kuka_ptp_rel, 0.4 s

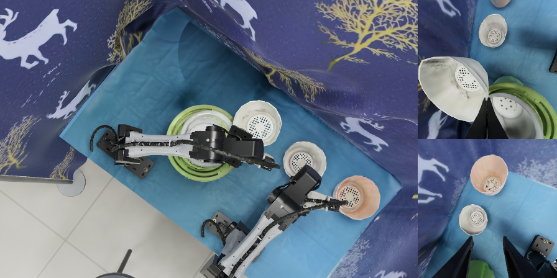R joints -5 66 73 -74 18 58, 233 -305 238, 34 -34 -87, -89 -42 -18, 50. L joints -57 102 119 -84 -11 26, 236 -74 289, 37 -23 -90, -93 -19 -33, 1. Camera 72 -69 1690, 8 6 -99, 59 -80 0

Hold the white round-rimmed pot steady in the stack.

R: GRIP(49.6)
L: PTP_REL {A1 -0.11, A2 9.93, A3 4.82, A4 0.51, A5 -1.01, A6 -7.74}
L: GRIP(0.0)
